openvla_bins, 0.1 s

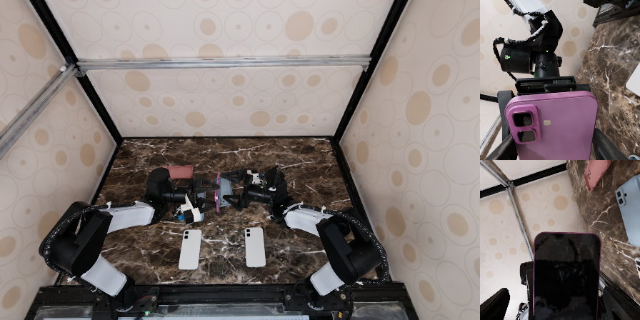R -49 93 805, -94 -16 31, 2 85 53, 94. L -82 121 778, 100 4 4, -6 84 53, 71. Camera 885, 0 -64 -77

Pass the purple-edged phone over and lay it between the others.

139 126 128 129 131 131 255 125 128 129 105 127 127 159
